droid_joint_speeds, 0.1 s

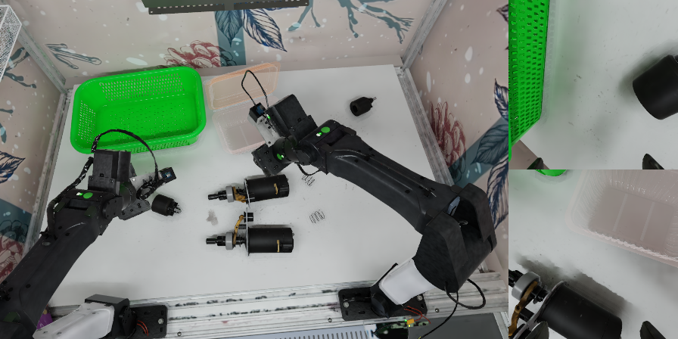R joints 35 93 75 -39 -2 0, 343 -63 158, 41 34 -84, 58 -81 -5, 66. L joints -12 69 45 -35 -12 61, 299 272 115, 52 9 -85, -80 -31 -52, 70. Camera -43 -7 847, 45 -3 -89, -8 -100 -1

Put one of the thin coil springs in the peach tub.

[-0.29, 0.05, 0.26, -0.51, 0.04, -0.25, 0.29, -0.26, 0.24, 0.32, -0.42, -0.18, 0.17, 0.25]
